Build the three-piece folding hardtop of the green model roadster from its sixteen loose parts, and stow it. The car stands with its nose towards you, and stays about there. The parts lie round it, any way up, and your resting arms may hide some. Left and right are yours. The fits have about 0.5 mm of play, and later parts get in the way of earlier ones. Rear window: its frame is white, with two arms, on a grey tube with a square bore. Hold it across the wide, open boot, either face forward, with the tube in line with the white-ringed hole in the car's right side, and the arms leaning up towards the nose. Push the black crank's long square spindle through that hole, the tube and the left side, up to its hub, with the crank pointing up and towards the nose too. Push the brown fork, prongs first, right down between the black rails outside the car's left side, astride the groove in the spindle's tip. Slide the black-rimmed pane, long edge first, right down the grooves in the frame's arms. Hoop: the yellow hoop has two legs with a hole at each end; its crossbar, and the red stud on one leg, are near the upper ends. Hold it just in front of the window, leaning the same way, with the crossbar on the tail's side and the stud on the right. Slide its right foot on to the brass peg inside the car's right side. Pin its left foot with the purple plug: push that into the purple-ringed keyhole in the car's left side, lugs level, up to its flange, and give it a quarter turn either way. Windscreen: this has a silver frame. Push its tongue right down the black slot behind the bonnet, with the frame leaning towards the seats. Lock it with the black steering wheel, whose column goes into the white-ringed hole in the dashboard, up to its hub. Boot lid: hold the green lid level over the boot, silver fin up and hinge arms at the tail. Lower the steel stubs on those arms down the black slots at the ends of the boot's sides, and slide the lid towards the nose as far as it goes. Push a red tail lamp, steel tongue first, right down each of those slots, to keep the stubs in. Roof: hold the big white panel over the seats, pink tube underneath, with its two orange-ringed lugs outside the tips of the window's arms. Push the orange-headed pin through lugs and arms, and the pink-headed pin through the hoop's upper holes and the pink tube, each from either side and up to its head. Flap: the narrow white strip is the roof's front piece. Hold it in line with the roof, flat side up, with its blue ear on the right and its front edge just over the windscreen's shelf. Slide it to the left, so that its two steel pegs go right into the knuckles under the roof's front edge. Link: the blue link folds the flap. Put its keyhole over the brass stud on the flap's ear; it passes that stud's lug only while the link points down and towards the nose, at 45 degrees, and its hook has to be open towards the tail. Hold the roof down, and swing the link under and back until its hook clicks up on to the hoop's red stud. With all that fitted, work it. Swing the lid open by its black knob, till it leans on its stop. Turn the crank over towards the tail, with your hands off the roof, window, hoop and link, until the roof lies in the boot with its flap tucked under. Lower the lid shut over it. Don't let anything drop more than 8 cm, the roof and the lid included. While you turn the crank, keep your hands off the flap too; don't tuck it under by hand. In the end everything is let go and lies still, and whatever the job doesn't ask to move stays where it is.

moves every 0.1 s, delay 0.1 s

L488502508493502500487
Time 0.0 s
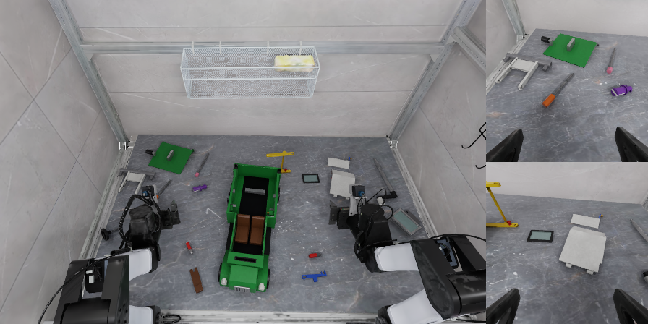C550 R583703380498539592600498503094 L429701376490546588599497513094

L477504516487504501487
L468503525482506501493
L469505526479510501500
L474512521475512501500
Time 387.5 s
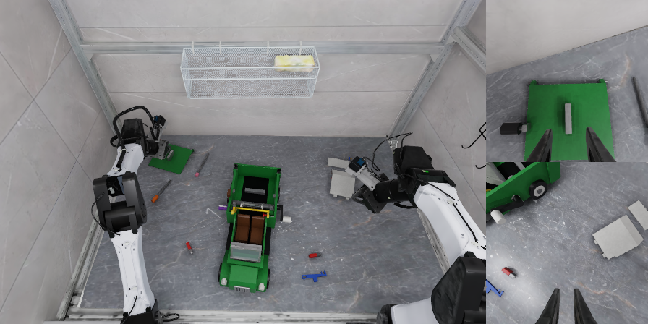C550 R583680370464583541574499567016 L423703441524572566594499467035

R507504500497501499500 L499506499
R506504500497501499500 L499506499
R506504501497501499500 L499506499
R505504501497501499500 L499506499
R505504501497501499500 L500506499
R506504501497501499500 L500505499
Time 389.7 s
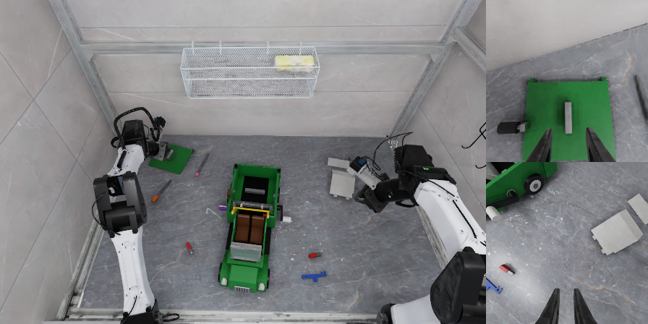C550 R584681370465585539575500567016 L422704441523572565594499467035

hold
L502508502
L504517505
L505525506
L505526506499500500500
L505519506
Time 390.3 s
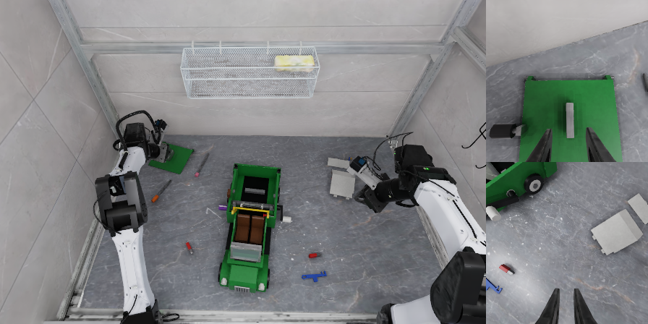C550 R584681370465585539575500567016 L422710442523573565595499468035

L504511507
L504505508
L505502508
L505499507
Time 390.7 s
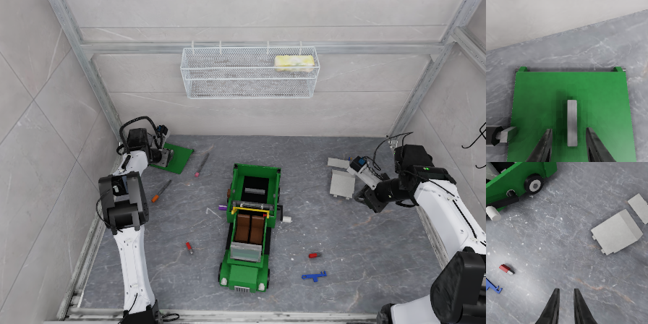C550 R584681370465585539575500567016 L422717442523574564595498469035

L506499507
L506499507
L506501508
L507503508
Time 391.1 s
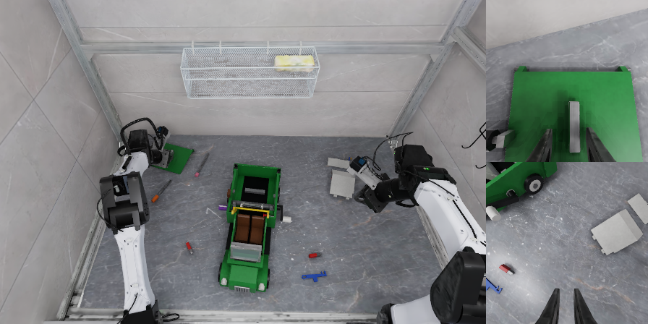C550 R584681370465585539575500567016 L422719443522574564595498469035

L507499507
L507495507
L507495506
L507495506
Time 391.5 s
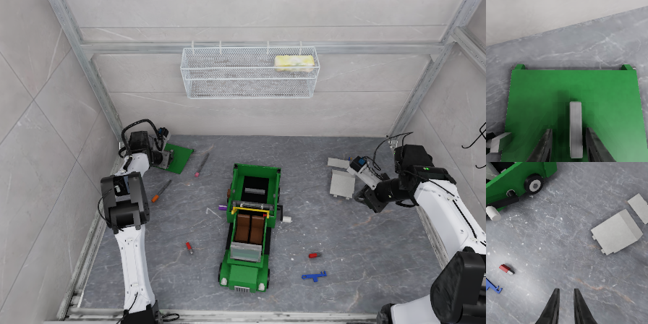C550 R584681370465585539575500567016 L422720443522573564595498469035

L507495505
L507495505
L507495505
L507495505
L507495505
L507495505
L507495505
L507495505
L506495503
L503496502
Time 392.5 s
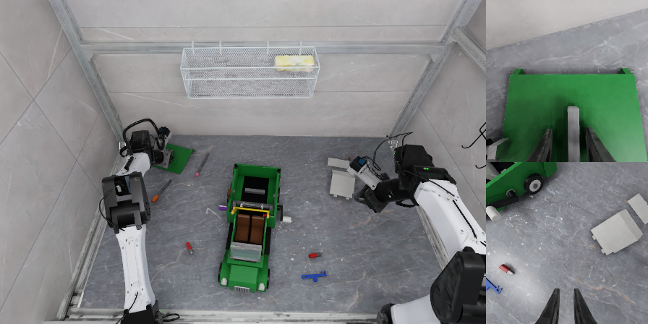C550 R584681370465585539575500567016 L423719445523573565595499468035

L501497500
L499497500
L499497500
L499497500
L500497500
L499497500
L499497500
L500497500
L499497500
L499497500
L500497500
L500497500500500500464
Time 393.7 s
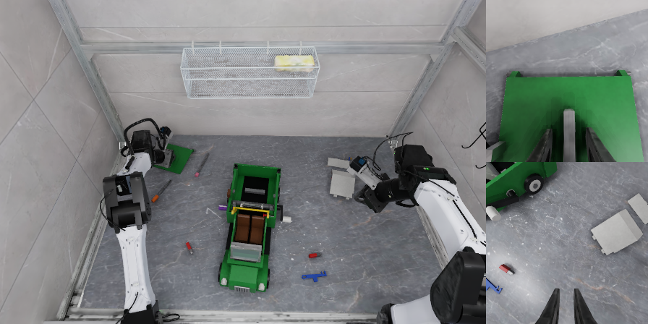C550 R584681370465585539575500567016 L423719445523573565595499468035

L499497500500500500464
L499497500500500500486
L500497500500500500491
L500497500500500500490
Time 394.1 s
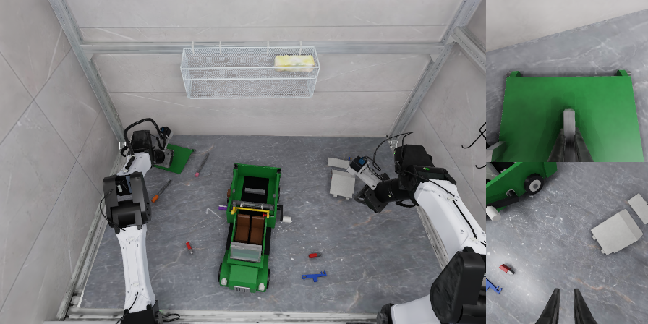C550 R584681370465585539575500567016 L423719445523573565595499468010

L500497500500500500490
L500497500
L500497500
L500497500
L500497500
L500497500
L500498501
L500497501
